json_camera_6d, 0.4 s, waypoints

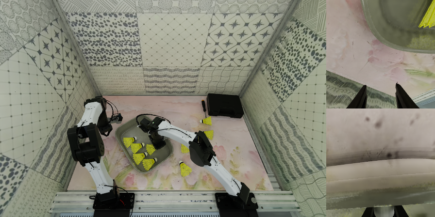R -34 236 915, 2 62 78, 52 66 -54, 26. L -349 145 878, -12 70 71, 62 61 -50, 41. Camera 878, 0 -63 -77
{"right": {"position": [-0.034, 0.236, 0.915], "rotation": [0.854, -0.418, 0.310, 0.520, 0.663, -0.539], "gripper": 0.026}, "left": {"position": [-0.349, 0.145, 0.878], "rotation": [0.776, -0.378, 0.505, 0.619, 0.609, -0.496], "gripper": 0.041}}

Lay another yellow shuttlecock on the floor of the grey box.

{"right": {"position": [-0.034, 0.234, 0.914], "rotation": [0.853, -0.420, 0.309, 0.521, 0.664, -0.537], "gripper": 0.021}, "left": {"position": [-0.349, 0.145, 0.878], "rotation": [0.776, -0.378, 0.504, 0.619, 0.609, -0.496], "gripper": 0.041}}
